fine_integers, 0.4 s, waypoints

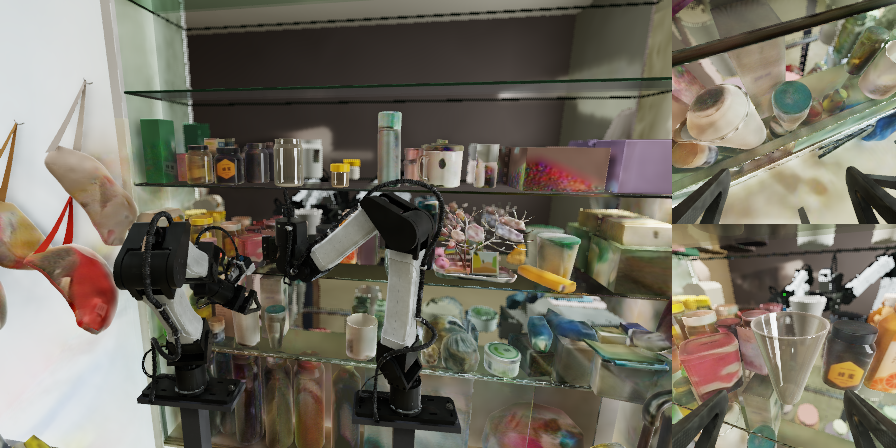R 303 80 373, 97 23 0, 23 -97 0, 94. L 270 208 194, 71 -32 -63, -42 -91 -1, 94. Camera -650 -167 637, 97 12 -21, 12 -99 0
30264,8050,37275,-20985,-2420,-21013,9400,27036,20828,19367,26210,-5898,12562,9400

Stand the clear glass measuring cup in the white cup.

37940,9168,37532,-20830,-2417,-21037,9400,27036,20829,19367,26211,-5887,12560,9400
